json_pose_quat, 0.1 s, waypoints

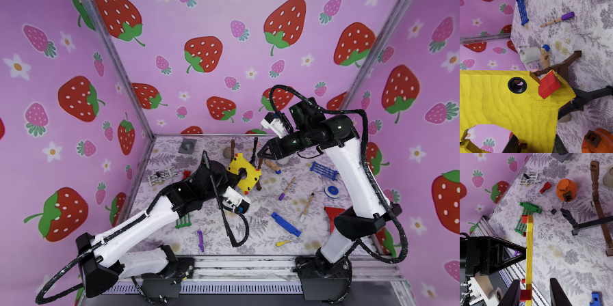R 279 -55 394, 19 71 -68, 61 -63 -48, 26. L 241 35 282, 57 -60 -56, -30 47 -83, 29. Camera -124 55 882, 64 0 -77, 0 -100 -1
{"right": {"position": [0.279, -0.055, 0.394], "rotation": [0.339, -0.878, -0.265, -0.209], "gripper": 0.026}, "left": {"position": [0.241, 0.035, 0.282], "rotation": [0.197, -0.283, 0.836, -0.427], "gripper": 0.029}}

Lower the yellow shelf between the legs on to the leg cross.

{"right": {"position": [0.270, -0.048, 0.388], "rotation": [0.342, -0.881, -0.260, -0.197]}, "left": {"position": [0.245, 0.033, 0.292], "rotation": [0.205, -0.285, 0.827, -0.439], "gripper": 0.000}}
